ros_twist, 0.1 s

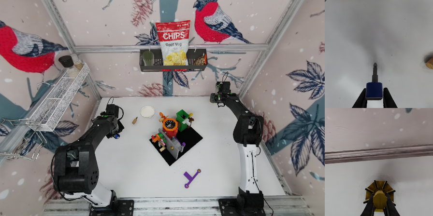R 661 -334 70, 69 -6 -72, -9 -100 0, 16. L 374 352 87, 34 23 -91, 63 -78 4, 22. Camera -51 62 798, 65 0 -76, -1 -100 -1

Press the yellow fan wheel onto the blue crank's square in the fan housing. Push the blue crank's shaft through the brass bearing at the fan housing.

right_twist: {linear: {x: -0.071, y: -0.009, z: 0.114}, angular: {x: 0.07, y: 0.07, z: -0.03}}
right_gripper: {position: 0.000}
left_twist: {linear: {x: -0.057, y: -0.079, z: 0.020}, angular: {x: 0.03, y: -0.16, z: -0.42}}
left_gripper: {position: 0.000}
